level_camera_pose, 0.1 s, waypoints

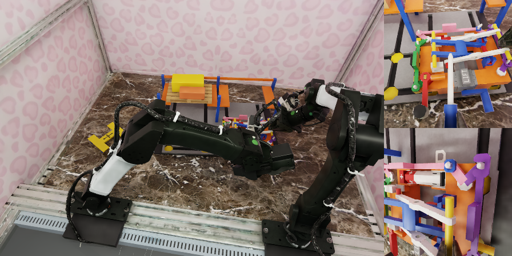R 299 644 591, -53 80 29, 83 55 -1, 7. L 179 606 474, 15 57 81, 99 -2 -17, 12. Camera 746, 0 74 67, 100 0 0
R575661398447580529583555499007 L545651369515557581599498483012

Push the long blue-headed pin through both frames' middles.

R575662397448581528584554498000 L545651369515557581599498483000
